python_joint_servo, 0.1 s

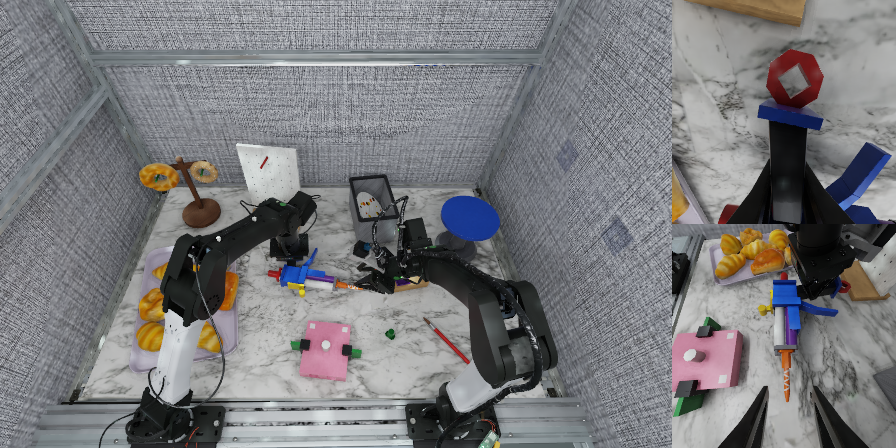R joints 13 91 53 -24 -45 -54, 314 -112 114, 17 76 -63, 98 -21 2, 44. L joints -31 129 107 -60 -7 -33, 410 76 56, 18 3 -98, 4 -100 -2, 25. Camera -128 -44 878, 63 -1 -78, -1 -100 0
right.servo_j([0.221, 1.585, 0.931, -0.412, -0.781, -0.943])
right.gripper.move(0.044)
left.servo_j([-0.542, 2.249, 1.859, -1.040, -0.115, -0.580])
left.gripper.move(0.025)

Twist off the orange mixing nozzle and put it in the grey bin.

right.servo_j([0.251, 1.593, 0.900, -0.360, -0.757, -0.900])
left.servo_j([-0.547, 2.226, 1.886, -1.053, -0.110, -0.575])
left.gripper.move(0.000)
